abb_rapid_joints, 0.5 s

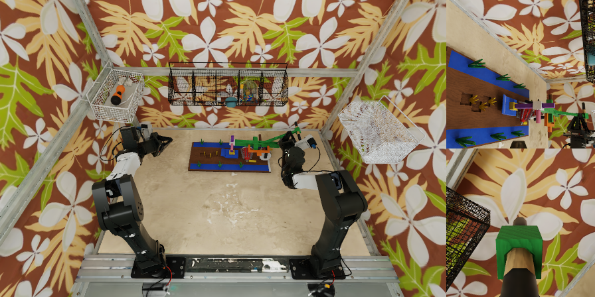R joints 13 109 52 64 25 53, 521 -255 212, 97 -20 10, -4 -57 -82, 12. L joints 17 102 74 -8 55 -42, 480 307 209, 68 -64 -34, 3 -44 90, 0. Camera -109 64 874, 63 0 -78, 0 -100 1
T_ROB_R: MoveAbsJ [12.6,109.0,52.4,63.8,24.7,53.4], vmax, fine, tool0;
T_ROB_R: g_MoveTo 11.5;
T_ROB_L: MoveAbsJ [17.3,101.6,74.1,-7.9,55.0,-41.9], vmax, fine, tool0;
T_ROB_L: g_MoveTo 0.0;

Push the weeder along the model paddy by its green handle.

T_ROB_R: MoveAbsJ [12.7,109.0,52.6,63.3,24.9,53.4], vmax, fine, tool0;
T_ROB_R: g_MoveTo 0.0;
